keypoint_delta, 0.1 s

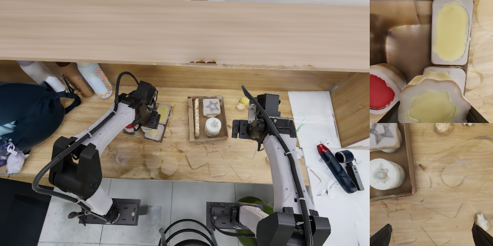R 242 689 275, 3 94 34, 100 0 -7, 91. L -150 767 349, 4 97 22, 97 1 -23, 68. Camera 852, 1 91 41, 100 -1 0

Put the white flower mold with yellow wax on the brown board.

R500500500496499501505499500 L460479569494498512517498511
